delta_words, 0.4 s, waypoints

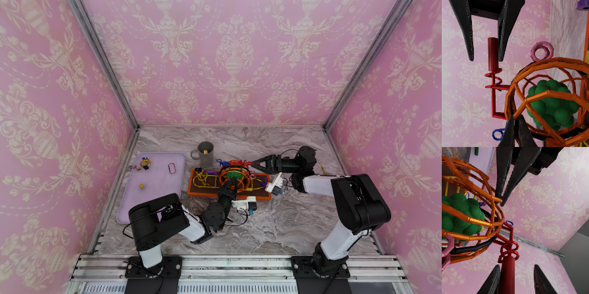R 134 657 439, -100 -1 5, -1 -91 -41, 37. L 49 702 393, 38 -5 92, 1 100 5, 5. Camera 882, 0 78 63, 100 0 0

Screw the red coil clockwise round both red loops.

R left 11 down 7 away 8 tipaway 1 cw 1 open 1 L right 0 close 5
